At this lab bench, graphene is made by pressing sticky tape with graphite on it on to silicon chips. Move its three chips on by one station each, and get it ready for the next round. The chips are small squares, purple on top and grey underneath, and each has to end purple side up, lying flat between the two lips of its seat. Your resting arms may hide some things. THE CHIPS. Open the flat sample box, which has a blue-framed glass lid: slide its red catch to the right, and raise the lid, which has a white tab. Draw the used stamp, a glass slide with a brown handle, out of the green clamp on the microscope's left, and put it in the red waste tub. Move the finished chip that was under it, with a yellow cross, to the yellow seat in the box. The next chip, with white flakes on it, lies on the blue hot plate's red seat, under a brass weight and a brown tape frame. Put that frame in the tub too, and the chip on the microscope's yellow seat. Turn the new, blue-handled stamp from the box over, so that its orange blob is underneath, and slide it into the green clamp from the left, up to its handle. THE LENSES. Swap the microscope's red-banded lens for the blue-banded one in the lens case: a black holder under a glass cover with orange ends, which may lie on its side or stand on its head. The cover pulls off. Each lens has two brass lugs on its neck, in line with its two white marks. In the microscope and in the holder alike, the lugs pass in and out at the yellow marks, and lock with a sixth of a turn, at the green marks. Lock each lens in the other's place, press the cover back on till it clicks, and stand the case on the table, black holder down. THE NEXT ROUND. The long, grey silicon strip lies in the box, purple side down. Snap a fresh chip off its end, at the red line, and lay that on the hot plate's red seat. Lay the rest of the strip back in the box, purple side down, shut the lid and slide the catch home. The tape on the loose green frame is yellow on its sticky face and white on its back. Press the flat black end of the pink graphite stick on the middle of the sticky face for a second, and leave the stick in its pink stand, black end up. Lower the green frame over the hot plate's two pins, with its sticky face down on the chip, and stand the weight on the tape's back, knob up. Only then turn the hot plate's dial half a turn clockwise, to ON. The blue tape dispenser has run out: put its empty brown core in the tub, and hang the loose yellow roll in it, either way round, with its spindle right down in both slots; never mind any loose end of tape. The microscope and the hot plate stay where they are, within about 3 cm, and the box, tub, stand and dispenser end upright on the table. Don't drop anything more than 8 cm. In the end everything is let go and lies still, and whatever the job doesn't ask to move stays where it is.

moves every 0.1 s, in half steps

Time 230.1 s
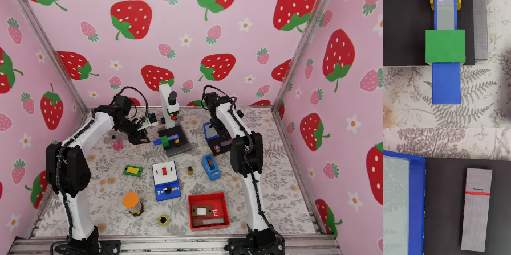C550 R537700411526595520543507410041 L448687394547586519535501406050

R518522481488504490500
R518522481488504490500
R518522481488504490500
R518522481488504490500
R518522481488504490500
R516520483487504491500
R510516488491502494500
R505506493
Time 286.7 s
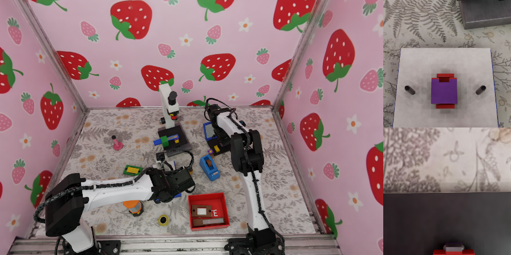C550 R545717409535592514538500407023 L470695351485571569598500522042

R502504500
R502504500
R502504500
R502504500
R502504500
R502504500
R502504500
R502504500
R502504500
R502504500
R502504500
R502504500
R502504498
R502504498500500500518
R502504498500500500518
R502502498500500500515
R501500496
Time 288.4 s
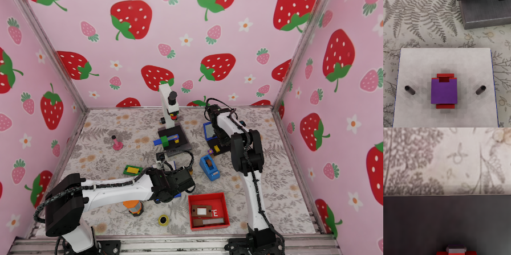C550 R545717410535592515538501407040 L470695351485571569598500522042

R501500496
R501500496
R501500496
R501500496
R501484496
R501470496
R495442493
R491414492498498500500
R489416494496482501500
R490434490489468502500
R489454482484454501500
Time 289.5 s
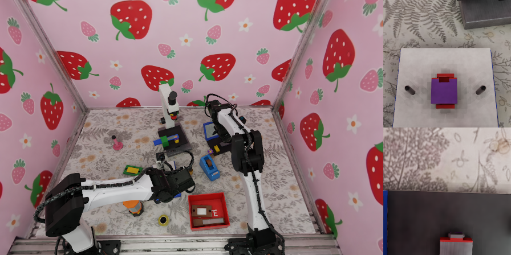C550 R545711409535593514544497410040 L470695351485571569598500522042

R487450485485448503500
R486446489487446506500
R483440491491444506500
R483434493493442507500
R481434492493442507500
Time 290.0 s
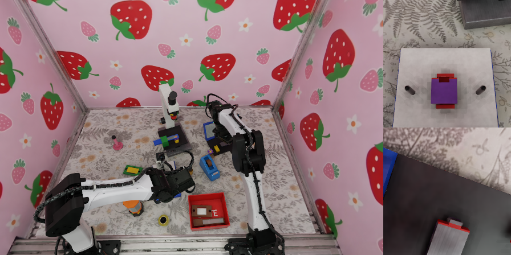C550 R544712407530595511567487427040 L470695351485571569598500522042

R478434496495442507500
R478438496492442509500
R481438494492442509500
R481438492492442509500
R481434494492442509500
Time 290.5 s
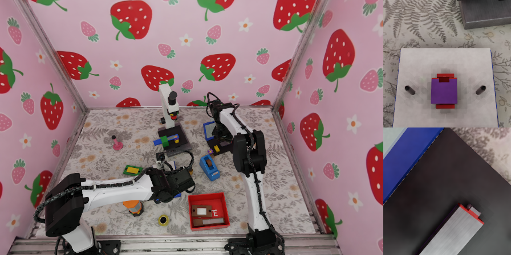C550 R541711406523597509589483458040 L470695351485571569598500522042

R479430494494442509500
R476428495494442509500
R476430495494442509500
R476432495494442509500
R477438494492442509500
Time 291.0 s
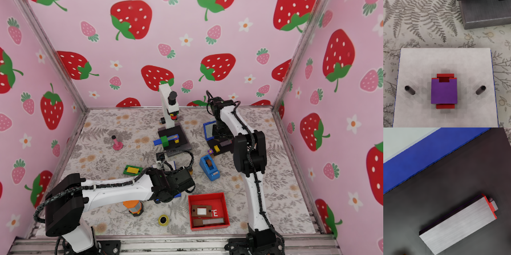C550 R539707405517598507598484491040 L470695351485571569598500522042

R480446490490442508500
R480452488488442508500
R476464485486440508500
R475472483484440507500
R475478483484440507500
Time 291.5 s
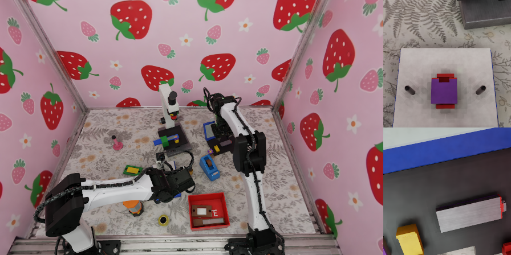C550 R537703404512599505596487525040 L470695351485571569598500522042

R475480481486440508500
R473478483492440511500
R472476485496440511500
R474476485497440514500
R476470489501440515500
